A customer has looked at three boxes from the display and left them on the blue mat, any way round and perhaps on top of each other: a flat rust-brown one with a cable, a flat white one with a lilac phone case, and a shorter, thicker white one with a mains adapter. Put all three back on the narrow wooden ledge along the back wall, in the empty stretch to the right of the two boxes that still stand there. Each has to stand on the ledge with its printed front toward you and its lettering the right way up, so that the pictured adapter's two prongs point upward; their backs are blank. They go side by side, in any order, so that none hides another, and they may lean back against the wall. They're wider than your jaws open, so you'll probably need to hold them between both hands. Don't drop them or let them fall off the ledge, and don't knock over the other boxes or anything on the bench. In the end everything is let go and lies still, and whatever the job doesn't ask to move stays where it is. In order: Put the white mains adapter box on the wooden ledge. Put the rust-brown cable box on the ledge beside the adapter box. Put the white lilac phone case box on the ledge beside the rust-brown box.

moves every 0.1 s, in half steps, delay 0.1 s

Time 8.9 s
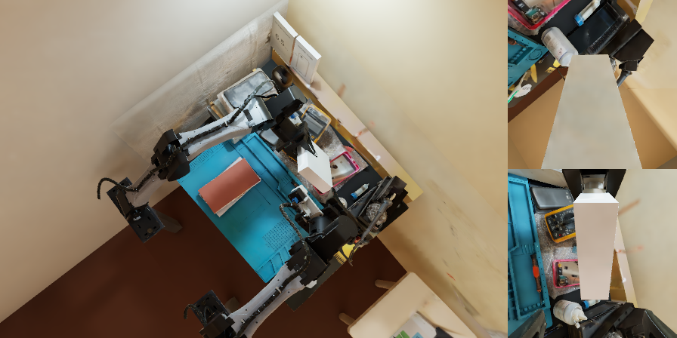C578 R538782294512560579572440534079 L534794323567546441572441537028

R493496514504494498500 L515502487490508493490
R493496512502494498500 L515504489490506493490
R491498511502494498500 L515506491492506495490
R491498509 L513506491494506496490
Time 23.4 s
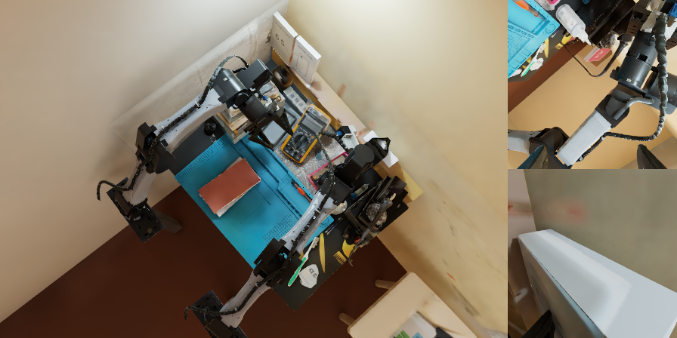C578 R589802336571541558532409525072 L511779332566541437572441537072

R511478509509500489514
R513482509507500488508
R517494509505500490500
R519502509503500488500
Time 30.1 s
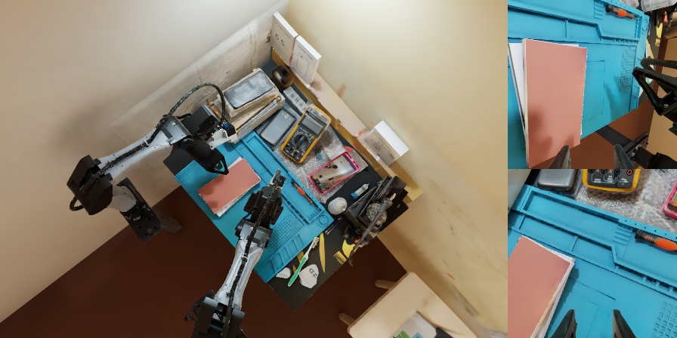C578 R496824298509584553585521452023 L467812317554577465551437441036

R347516452491538578477 L435564486549526491500
R367514455492534566485 L445566488545524493500
R402514465493526550500 L458560493532518494500
R428512473496518536500 L466556494524514498500
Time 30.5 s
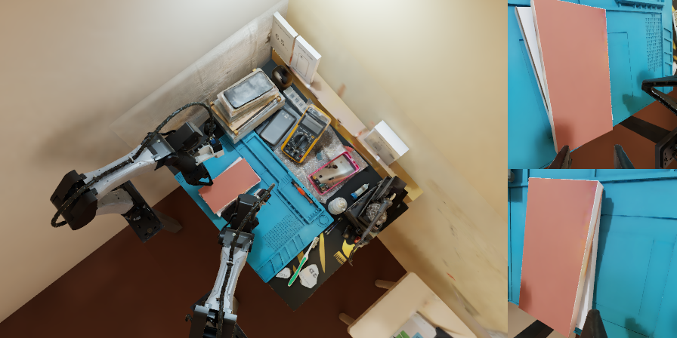C578 R477832290491589545565539435000 L456822311552580471542446427036

R455496491503510522500 L482536503518510497500
R466482502507504515500 L491518509516506497500
R471474508509498509500 L497506512514504495500
R473472508511496509500 L497506512512502497500
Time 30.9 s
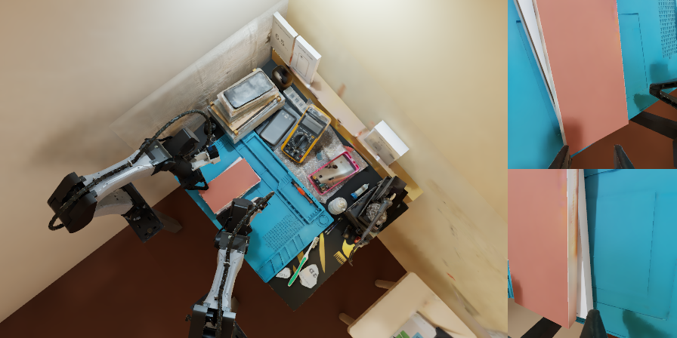C578 R474834288489590543558541429000 L454826310551581472540448424036

R474474506510494507500 L495506510512502499500
R474474506510494507500 L493506508510502499500
R478476505508494505500 L494504506508502499500
R486484503506496504500 L496504504
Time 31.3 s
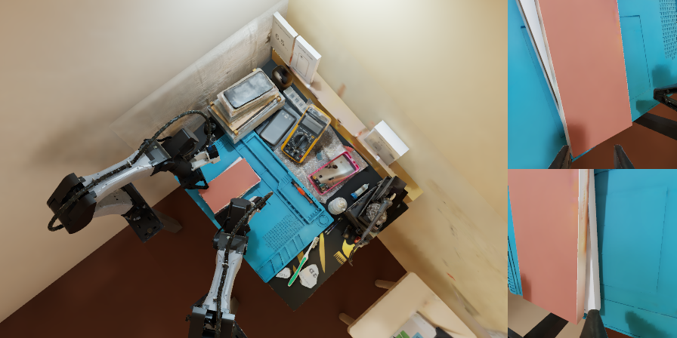C578 R472831289486588546558545432000 L454826311552581474538451422036

R494494500
hold
hold
hold
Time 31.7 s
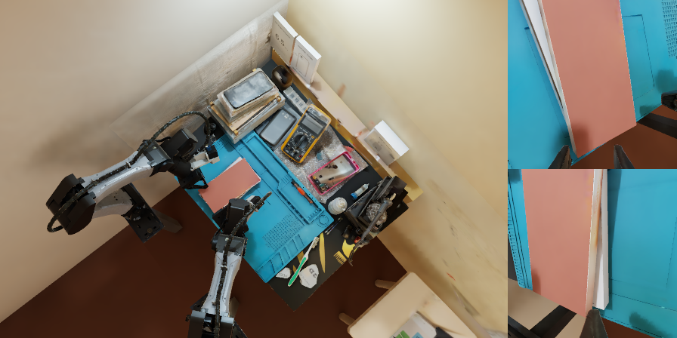C578 R471831289485587546558546433000 L454827311552582475538452421036

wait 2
R503504510504500498500 L510506507502498496500
R503508522510500497500 L517512513507498492500
R500528524508500497500 L517532511506498494500
R499548522 L515548509
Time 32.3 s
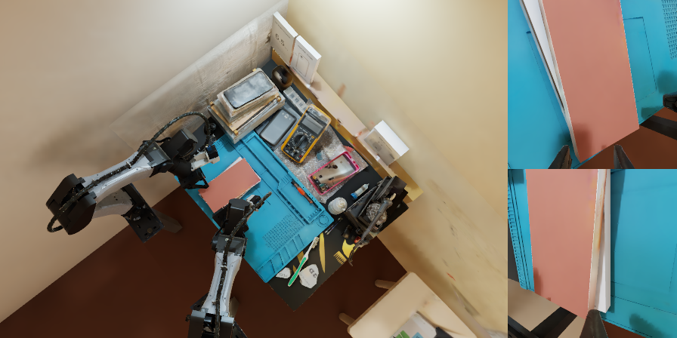C578 R471832291485585550558548435000 L455830312554581477537453420036

R497556512498500500500 L508550501498498500500
R498554504494502500500 L504540496496498502500
R498536502 L506522498
R500526502496502498500 L506516500498498502500
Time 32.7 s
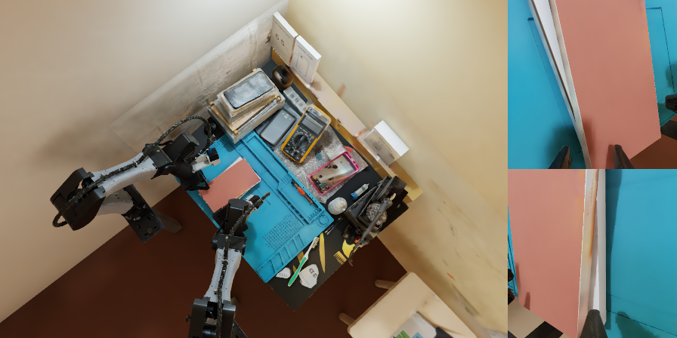C578 R470838291484586549558548434000 L454836312553582477538453420036

R495522508 L511510493
R493520514494502498500 L515508485500498502500
R489518521 L518504475
R488510529 L520502473
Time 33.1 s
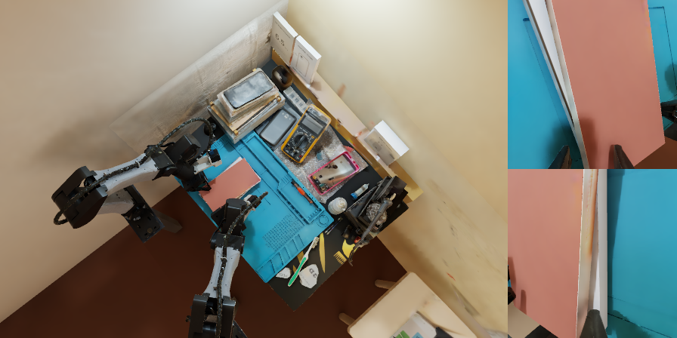C578 R468841291483587547558547433000 L455837310552582477537454420036

R492504532 L516500477496496504500
R492506526498502498500 L510502477494496504500
R495496518496500500500 L502494474487494507500
R493488512494500502500 L494484472483492511500
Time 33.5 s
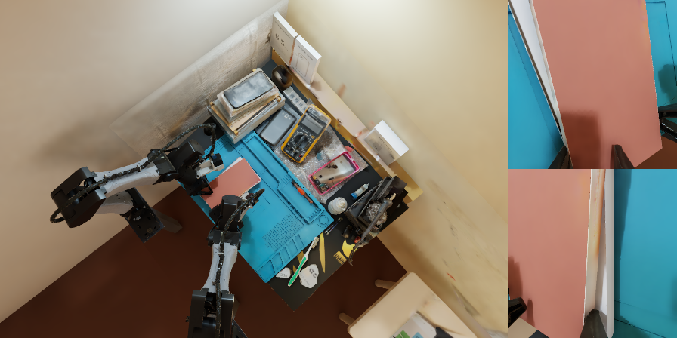C578 R467841292485588545558544432000 L456838309551584479541455420036

R492470505496498504500 L488466471477488514500
R488454503 L486448471475484516500
R484434503502498506500 L488432473473480516500
R480420503503498508500 L490426475473478516500
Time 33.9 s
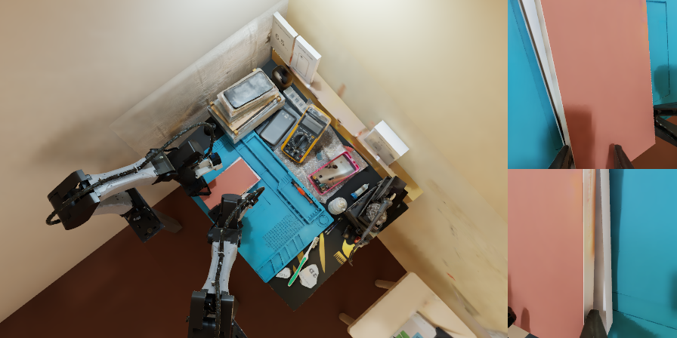C578 R466838291484589542557543430000 L455832307548585477549453426036

R474418500503496512500 L486428473473476518500
R468422496501496514500 L482430471471474520500
R462424491497496520500 L476432468470472522500
R459424487496496524500 L476430468468470524500
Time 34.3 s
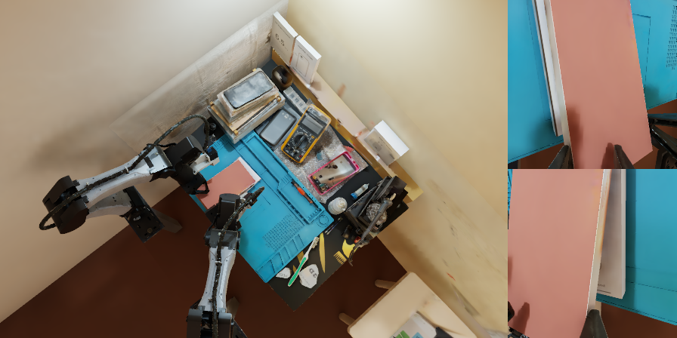C578 R464827289480589542555545430000 L453822306545586475561451438036

R461420489494496530500 L480428471468468526500
R461418489492496534500 L484428473466466526500
R472416498489496537500 L497430484466464528500
R482418507489498541500 L509438491464462528500
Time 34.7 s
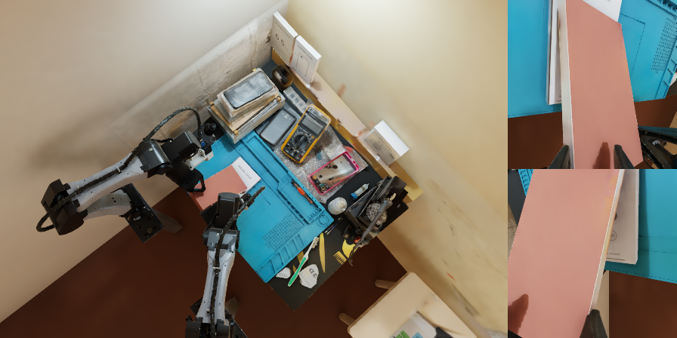C578 R460817287470588537549548427000 L452811306540588474574452454036

R497428520489498541500 L524448502466468526500
R506444528487498543500 L532456508470472522500
R512458533487496541500 L537464513475482518500
R518462535489494539500 L539470515479488515500
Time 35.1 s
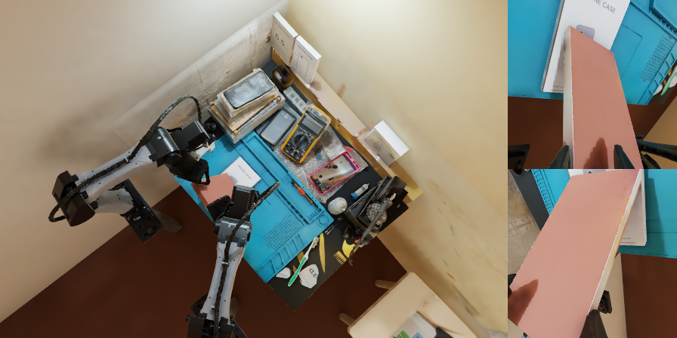C578 R465808291456584531536549420000 L458804311534589470585457469036

R518466533491492538500 L537476513479494513500
R518470533491492538500 L535478510481496513500
R516476529491494538500 L534482508481498511500
R516478527489494537500 L534486508481498511500
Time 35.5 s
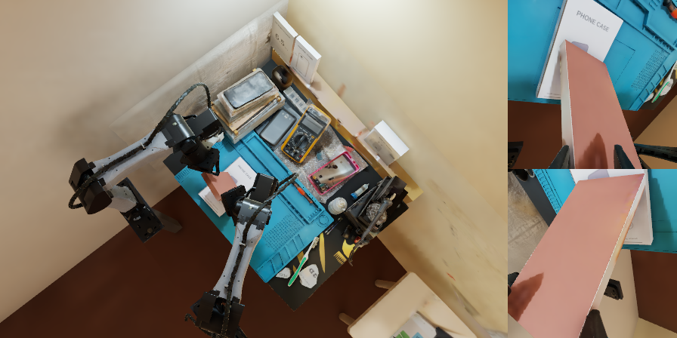C578 R471805295446579527529548417000 L464802316530590468588461472036

R520488529492496536500 L536494508483498509500
R524496534494496534500 L539500511483498509500
R524508536498496526500 L538508507485498507500
R526518538501496516500 L536514506486498505500
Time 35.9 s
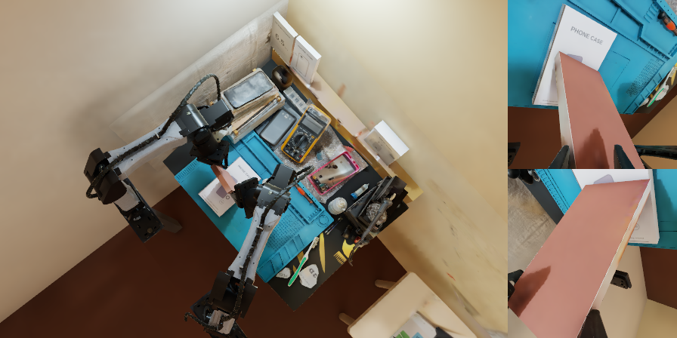C578 R478804301436573524521547414000 L470803321527590466589463474036

R520520533505494510500 L526510500488500505500
R516518531506494504500 L524504496488500503500
R506514524506494504500 L517498491490500501500
R501512518504496504500 L511498487490500501500
